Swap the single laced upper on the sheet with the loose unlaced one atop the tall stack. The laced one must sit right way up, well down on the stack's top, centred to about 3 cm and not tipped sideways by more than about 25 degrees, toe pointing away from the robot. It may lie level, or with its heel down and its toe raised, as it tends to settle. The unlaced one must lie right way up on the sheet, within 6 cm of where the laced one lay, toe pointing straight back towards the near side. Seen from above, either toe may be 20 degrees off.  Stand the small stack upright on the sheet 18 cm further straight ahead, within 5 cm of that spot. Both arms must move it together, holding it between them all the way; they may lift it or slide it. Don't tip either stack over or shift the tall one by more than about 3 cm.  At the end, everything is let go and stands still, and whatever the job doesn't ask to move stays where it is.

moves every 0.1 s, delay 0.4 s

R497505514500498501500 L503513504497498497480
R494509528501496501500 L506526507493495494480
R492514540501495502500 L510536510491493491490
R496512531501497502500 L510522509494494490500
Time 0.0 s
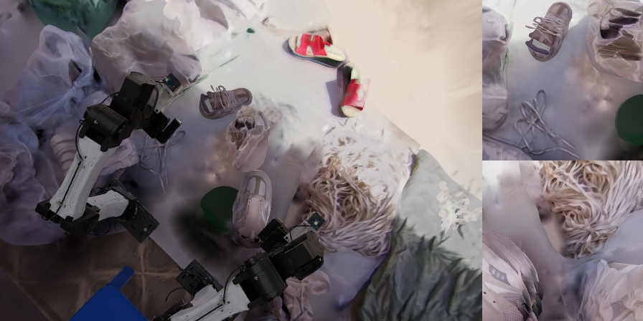C580 R532775248533588533570500429095 L454774328534587535569502428095

R498512531501499502500 L513518510496494488480
R497511533501499502500 L514519512496493487480
R493514541501496502500 L514528512493492486489
R495512531501498502500 L512518510495494488500
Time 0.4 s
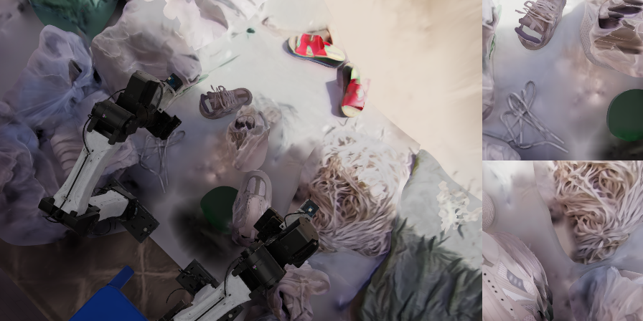C580 R530777256530588536575501434095 L454785329533590528572495431075

R496512531501498502500 L514518512495494487481
R496511533502498501500 L516521513494493487481
R493514541502496502500 L515532513491492487490
R495511532501498502500 L513524511493494489500
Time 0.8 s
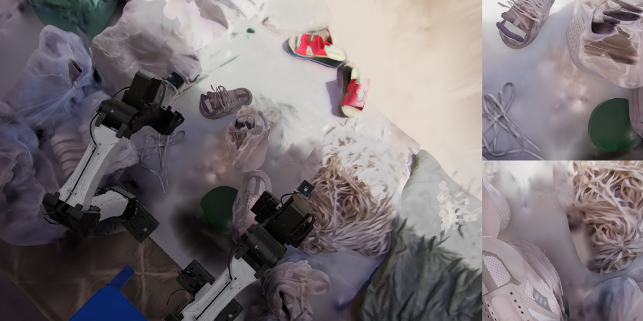C580 R528780266527589537578503438095 L456793331538589524576485436056

R496511533501498502500 L514523512494494488484
R495509536502497501500 L515523513494493487484
R493508543503496501500 L516532512492492487491
R495504534503497500500 L513524510493494489500
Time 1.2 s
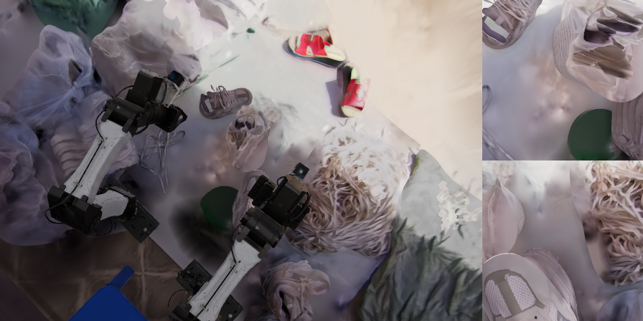C580 R526785278523589539581504442095 L459804334545587519578472444037

R495504535504497500500 L514524510494494489488
R494505537504497501500 L515524512494493487488
R492508544504495501500 L516533511492492487494
R494507535503496501500 L513525509493493489500
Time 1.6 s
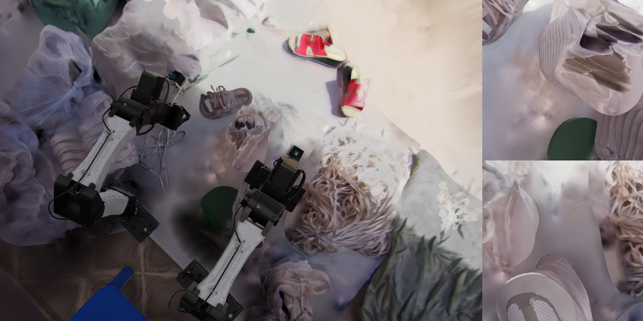C580 R524789287519590539584506445095 L461812336550585516579462452022

R492511532503496502500 L514524509494493488500
R490512533504495502500 L515524510494493487500
R486515540504493503500 L516534509492492487500
R488512533504494502500 L513526507493494489500
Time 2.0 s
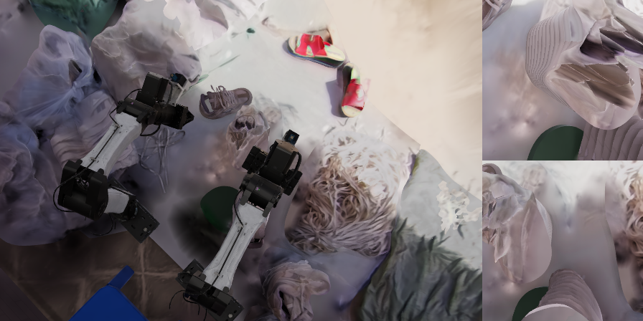C580 R522794299516590541586507450095 L465825337556582511579451462010

R487517530504494503500 L514524508494494488490
R485520528504493503500 L516523509495493487490
R482529530504492504500 L516533508493492487500
R483529523501493504500 L512526505494494489500
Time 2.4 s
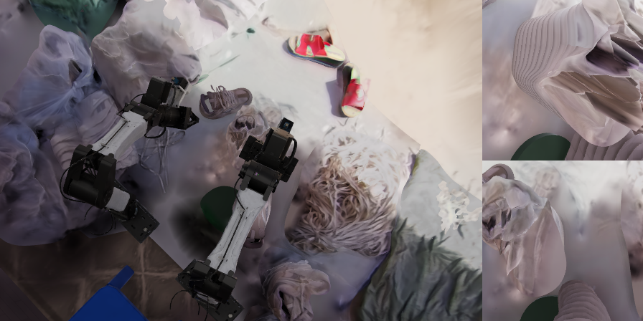C580 R520798306513590542588508454095 L467834338562578509577443471010

R482533518501493504500 L514524506495494489500
R481533517502492504500 L516523508496494487500
R479536516503491504500 L517530506494494487500
R481531515503491503500 L513525503494495489500
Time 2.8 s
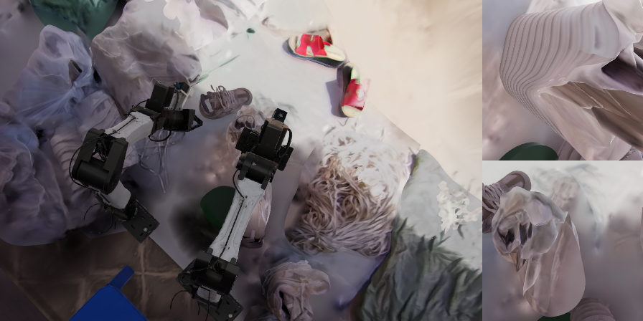C580 R517805315509589545591512460095 L470848338567574507574434484000

R484527514503492503500 L513518505496495490500
R486522514503493502500 L513511507498496490500
R486521513503493502500 L512512505498496491500
R486521510501494502500 L510513501497497492500
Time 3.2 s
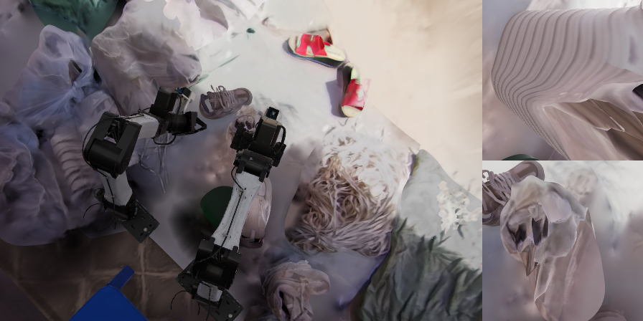C580 R512816318504589546592514465095 L473859339572569506569428495000

R487519508501494503500 L510510500497498493500
R488516507501495502500 L509507500498499494500
R489515505501495502500 L508506500498500494500
R489515505500495502500 L508506500498500495500
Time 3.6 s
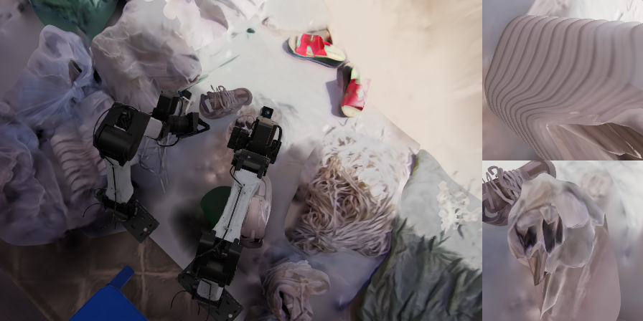C580 R510821321501588548594516469095 L475864340576565508565424500000

R489515504500495503500 L507507499497500495500
R489516504499495503500 L507506500497500495500
R489513502499496503500 L507503500498500496500
R490510502499497502500 L507500501500501496500
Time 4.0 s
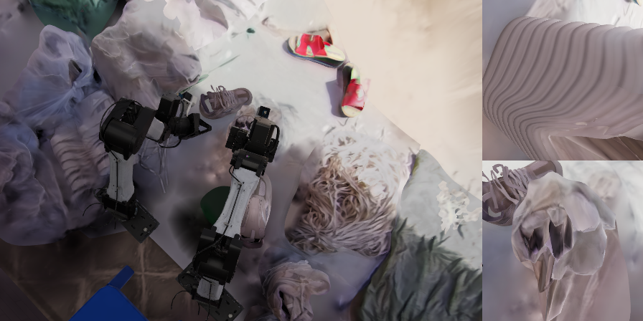C580 R508825323499587549595517472095 L476868340578562508562422504000

R491508501499497502500 L506497502500501497500
R491508500499497502500 L506498501500501497500
R492508500499497502500 L505499499
R492508499499497502500 L505499499
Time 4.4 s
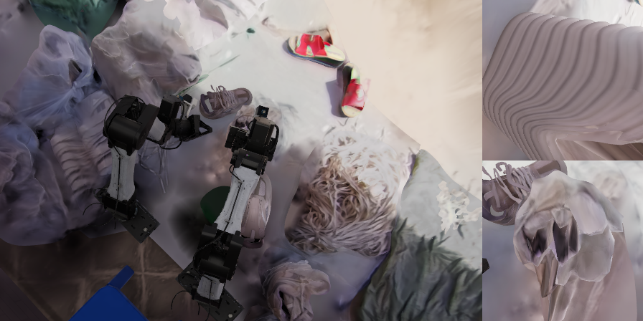C580 R507828324497587549595518474095 L477871340579561508560420508000

R493507500499498502500 L504500499
R495505500 L502500500
R498502500
hold
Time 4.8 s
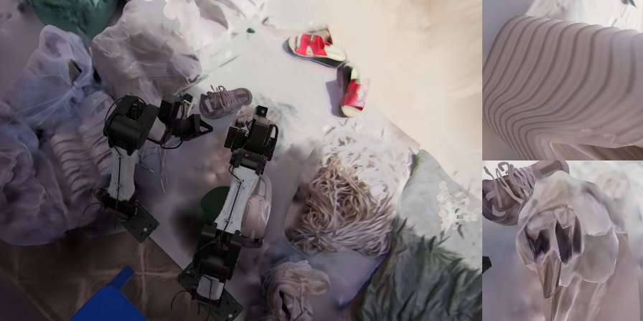C580 R507828324497587550595518475095 L477871340580560508559420507000

hold
hold
R500513506 L501503498
R499527511501499499500 L502506496
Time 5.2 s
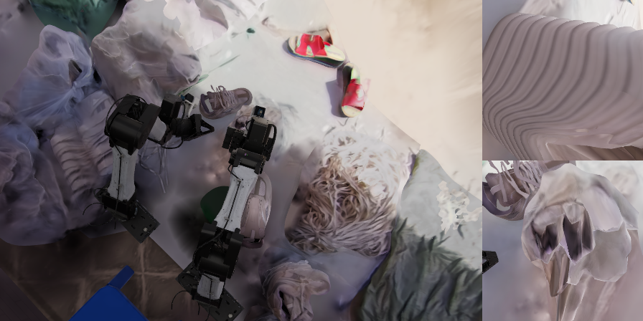C580 R505830324494587549595519476095 L478870340581558507558419507000

R499540516502499499500 L503509494
R499532513 L502508495
R500528515503499499500 L502508494
R501525518505500498500 L502510493
R500524518505500498500 L502510492
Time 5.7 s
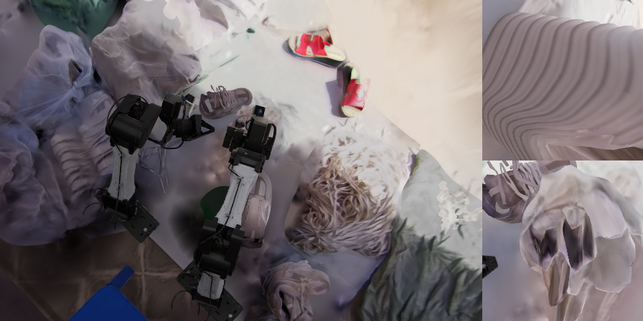C580 R505834326494587549595519477095 L479871340581558507557418507000

R498532514503500499500 L501513491
R498534512 L502514492
R500535512503501499500 L502515492
R500533511503501499500 L502515492
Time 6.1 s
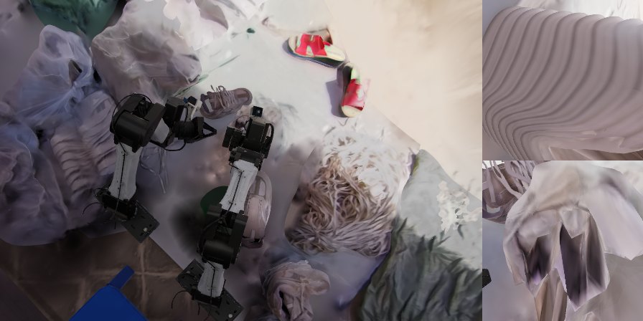C580 R504846329494587549596519478095 L480873338582557506557418506000

R500525510503502499500 L501511495501498502500
R501511509503502499500 L502511496502498502500
R502502507502502499500 L503512495502498502500
R502501505 L502510496501498502500
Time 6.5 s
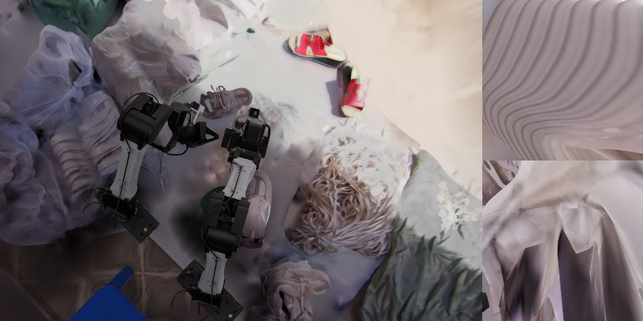C580 R503858331493587549596519480095 L482878335582557505557418507000

R502501505 L503510497501498502500
R502501505 L504507499502497501500
R502501505 L505508499502497501500
R502501505 L503506500501497501500
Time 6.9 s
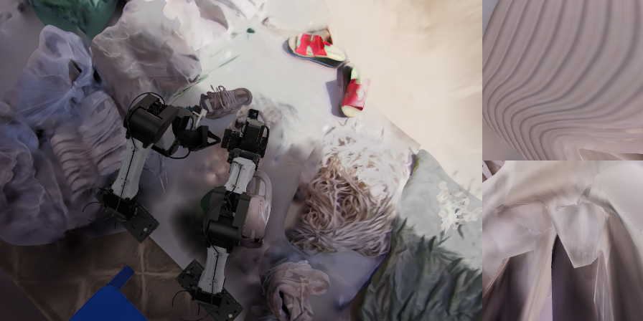C580 R502862332493586550596519480095 L484881332582558505557418507000

R502500504 L503504503502497501500
R502500503 L504504505502497501500
R502501502 L506505504502498502500
R501501501 L506506501
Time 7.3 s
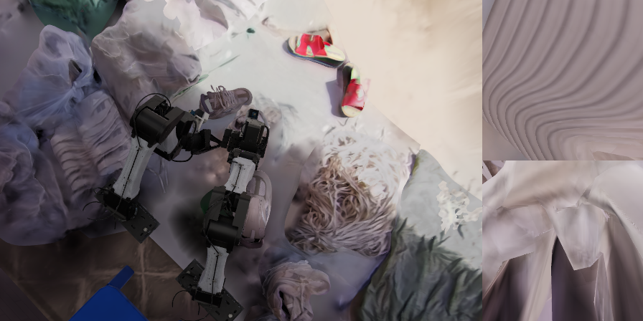C580 R502863332493586550596520480095 L485884330582558504557418507000

L503505501501498502500
R501501499500500500460 L500504502501498502500
R500501499500500500460 L498503503501497502500
R501503497499500500460 L498502503501498502500
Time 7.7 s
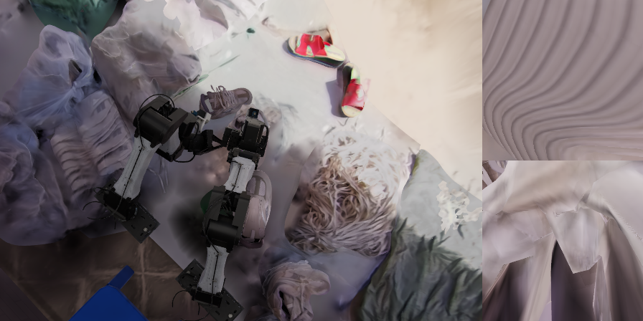C580 R503862333494586551596519479095 L487885330582557505557418507000

R504504495498501500460 L498502503501498502500
R504504495499501500460 L498502503
R503504495499501500460 L498502502
R502504495 L498501501
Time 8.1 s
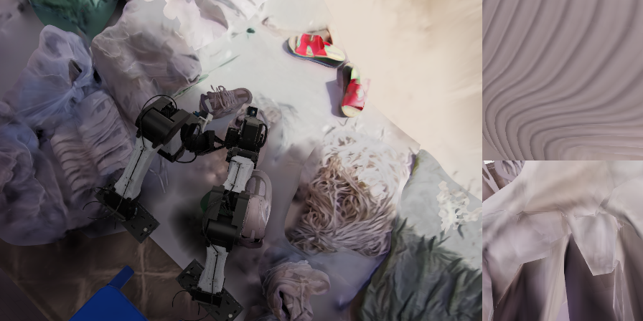C580 R502862335494585552596520480069 L488885330582558505557418507000

R500504496
R500504496
R500504496
R500503496
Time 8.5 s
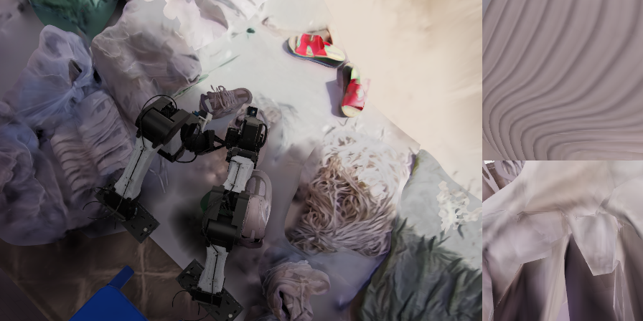C580 R502862335494585552596520480069 L488886331581558507558419507000

R500503496
R500503496
R500503496
R500504496
R500503496
R500503496
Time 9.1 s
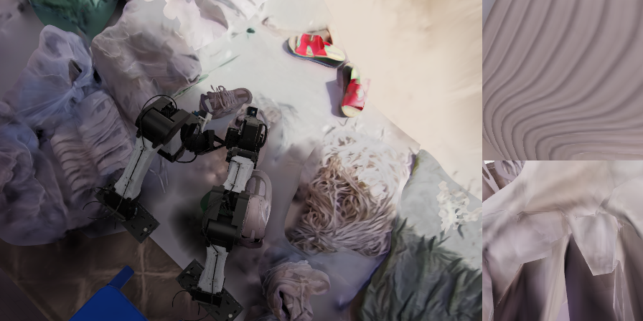C580 R502862335494585552596520480069 L488886331580559507559419507000

R500503496
R500503496
R500501496 L508497499
R500499496 L516495497
R500493496499500502490 L516488498
R500486496499500503490 L514481502
R501479496499501505490 L512474502
R501473496500501505490 L511468502502501496500
R500467496500501506490 L512465504503502494500
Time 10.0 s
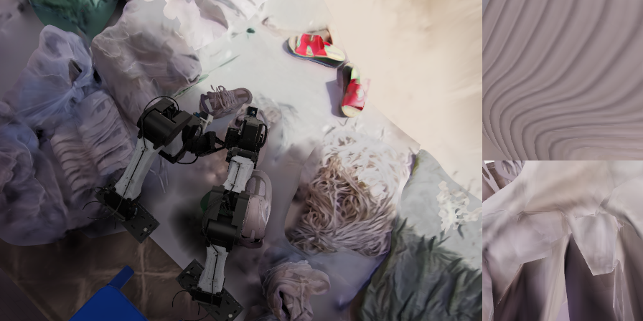C580 R502862335494585552596519480069 L488886329580560506559420507000

R499462497500501506490 L511466505503501494500
R498462498500501506490 L511473505503501495500
R496463498501500505490 L510480505502501495500
R495464499502500505490 L509486505502501496500
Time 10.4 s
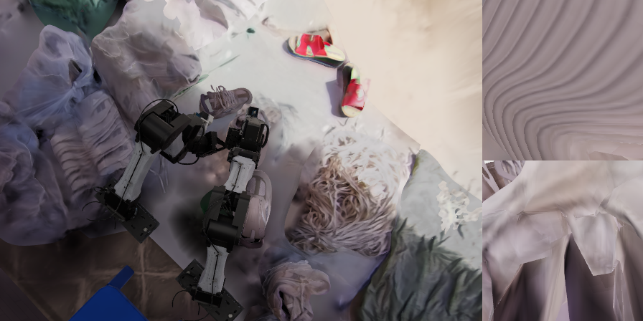C580 R502861334493585552596520480069 L489884328577563506562422510000

R494464500503499504490 L508489505502501496500
R494464501503499504490 L508489505502501496500
R495464501503499504490 L508489505502501496500
R495465502504499504490 L507489505502501496500
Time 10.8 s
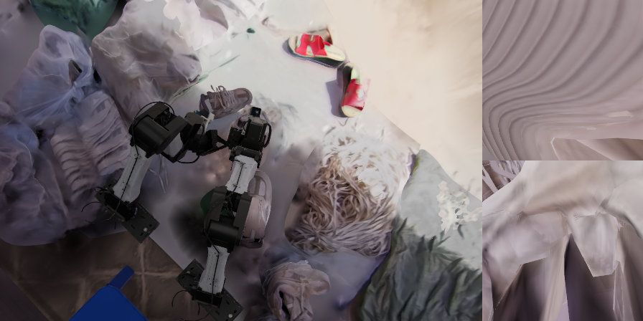C580 R503861334492586550595521479069 L490878329578562507561421508000

R494466504505499503490 L506490508503500497500
R493468508506498502490 L504492511504498498500
R490472513508496501490 L503495511504498499500
R489477515508496501490 L502498509503498500500
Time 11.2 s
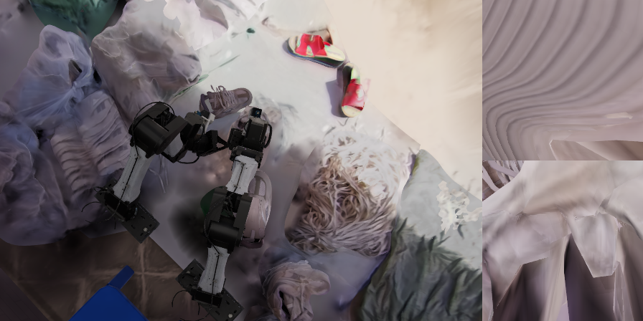C580 R504861333492587549595522477069 L490878328579561505561421509000

R489482514507496502490 L500502507502498501500
R488486512506496502490 L499504504
R488488512506496503490 L498504503
R489490511505496503490 L498505502
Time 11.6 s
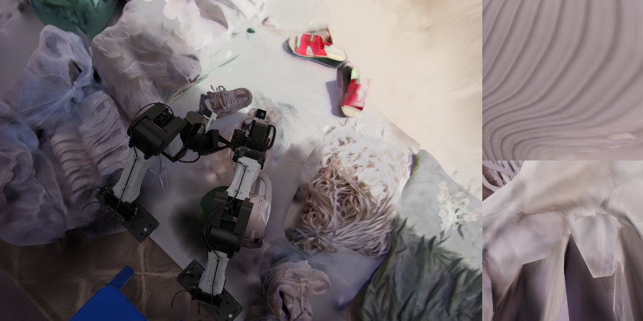C580 R506856330493588547594522473069 L492874328581558504558419507000

R490491509505496503490 L498505501
R491491508504497503490 L499505499
R492492507504497503490 L499505498
R492493506503498504490 L499506497
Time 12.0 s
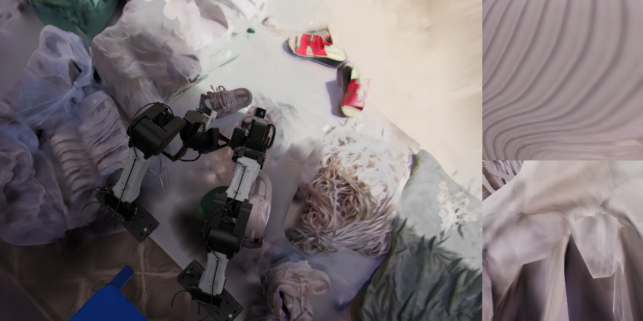C580 R506855331493587549594521474069 L492874329582557506557418506000

R492494506503498504490 L499506496
R493494505503498504490 L499506496
R493495504503498504490 L498507495
R493496503502498504490 L498507493497501502500
